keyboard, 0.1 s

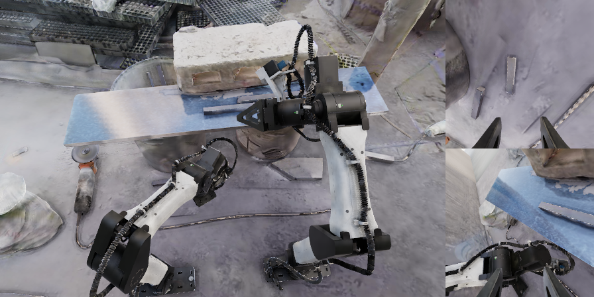R 43 485 389, -86 44 27, 51 64 58, 42. L -99 822 345, -11 96 27, 51 29 -81, 41. Camera 920, -2 85 53, 100 2 0

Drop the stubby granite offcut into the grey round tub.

R> x1 L> a2 f1 w11 k2 e2 j1 x1
